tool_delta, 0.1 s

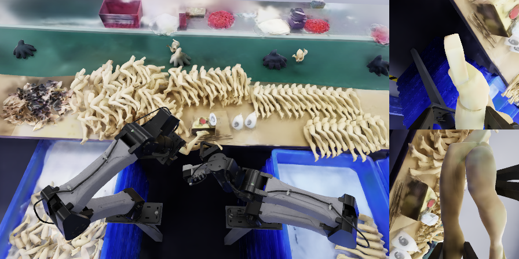R 39 735 379, -39 37 84, -36 -90 23, 20. L -52 744 369, 39 88 27, 59 -47 65, 50. Camera 951, 1 85 52, 100 -1 0

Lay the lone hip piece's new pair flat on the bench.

R504499500501502500480 L504501473498500501501
